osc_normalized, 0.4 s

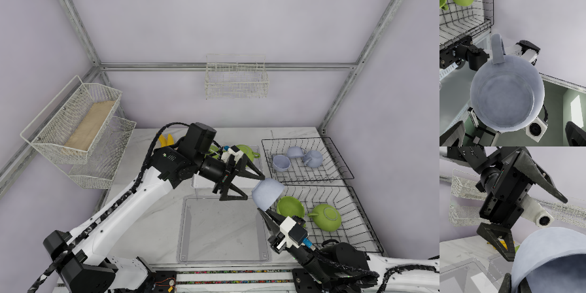R 131 -59 316, 71 68 18, 64 -73 26, 7. L 177 -30 355, -31 -90 -30, 10 -34 93, 91. Camera -55 59 796, 64 -1 -76, -1 -100 1

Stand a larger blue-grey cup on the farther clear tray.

[0.000, 0.000, 0.000, 0.000, 0.000, 0.000, 1.00, -0.020, -0.078, -0.028, 0.000, 0.000, 0.009, -1.00]
